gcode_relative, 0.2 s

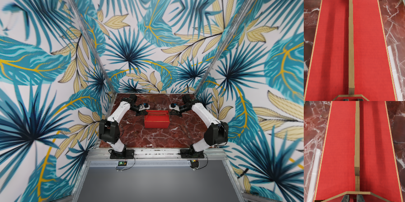R 291 -122 213, 0 78 -63, 100 -1 -2, 9. L 297 100 205, -5 -77 -64, -100 4 3, 9. Camera -105 62 890, 63 -2 -78, -1 -100 2

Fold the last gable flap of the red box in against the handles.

T1 G91 G1 X-0.5 Y8.3 Z-3.7 A0.1 B0.6 C0.3 S9.0
T2 G91 G1 X-0.5 Y0.2 Z-0.3 A-0.1 B0.1 C0.2 S8.4
